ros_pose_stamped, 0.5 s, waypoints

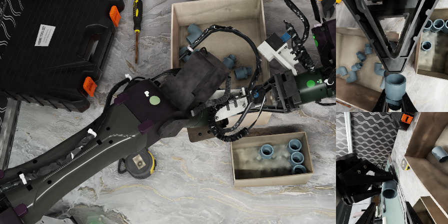R 281 -46 175, -20 95 -26, 28 -20 -94, 42. L 267 16 169, 32 -37 -87, -94 -22 -25, 23. Camera -1 -5 868, 35 16 -92, 6 -99 -15
right_pose: {position: {x: 0.2813, y: -0.0457, z: 0.1752}, orientation: {x: -0.773, y: -0.175, z: -0.007, w: 0.610}}
right_gripper: {position: 0.0420}
left_pose: {position: {x: 0.2670, y: 0.0155, z: 0.1691}, orientation: {x: 0.741, y: -0.622, z: 0.249, w: 0.042}}
left_gripper: {position: 0.0226}

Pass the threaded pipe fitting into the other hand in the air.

right_pose: {position: {x: 0.2844, y: -0.0276, z: 0.1790}, orientation: {x: -0.763, y: -0.180, z: -0.043, w: 0.620}}
right_gripper: {position: 0.0428}
left_pose: {position: {x: 0.2667, y: 0.0152, z: 0.1691}, orientation: {x: 0.741, y: -0.622, z: 0.249, w: 0.042}}
left_gripper: {position: 0.0121}
